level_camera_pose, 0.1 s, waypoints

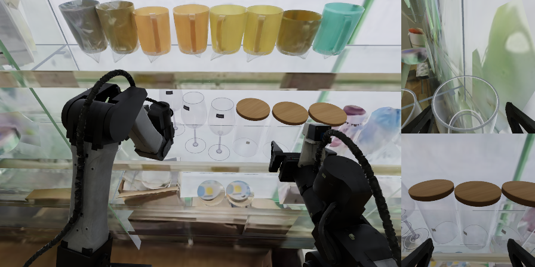R 223 381 347, 3 13 99, 100 1 -3, 92. L -267 452 555, -86 2 51, 51 -1 86, 88. Camera 513, -1 69 72, 100 1 0
R556595337503513599600501497092 L433613389414502551551499586088

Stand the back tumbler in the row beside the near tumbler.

R556595337503513599600500497093 L432614389413502549549501587087
